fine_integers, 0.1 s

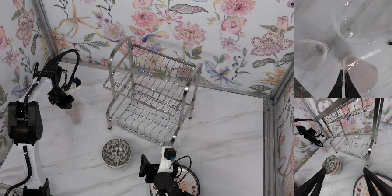R 207 -92 213, 85 46 -27, 36 -86 -35, 88. L 424 360 82, 17 -16 -97, -40 -91 8, 5. Camera -251 -175 1204, 58 14 -80, 24 -97 0
20737,-9248,21310,-21574,-1320,-14863,8807,42418,36041,8192,29405,-6009,3027,536

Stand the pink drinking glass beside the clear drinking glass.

20742,-9268,21271,-21586,-1318,-14868,8900,42506,36064,7912,29412,-6036,3105,265
